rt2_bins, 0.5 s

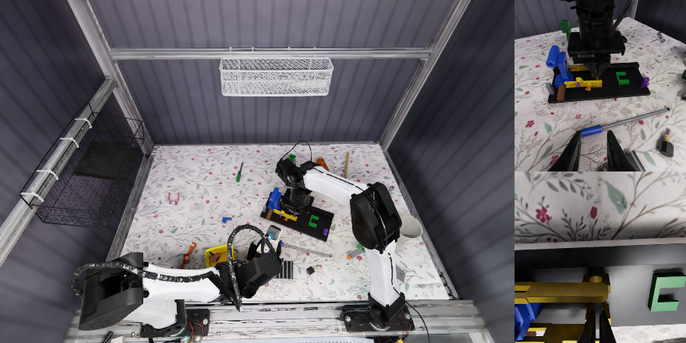R 352 -94 49, 6 -5 -100, -45 -89 2, 7. L 194 -1 132, 79 -46 -41, -51 -86 0, 25. Camera -123 62 872, 63 -1 -78, -2 -100 0

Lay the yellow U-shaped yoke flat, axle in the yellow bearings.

0 134 125 129 127 124 133 245 128 128 128 128 128 128 188
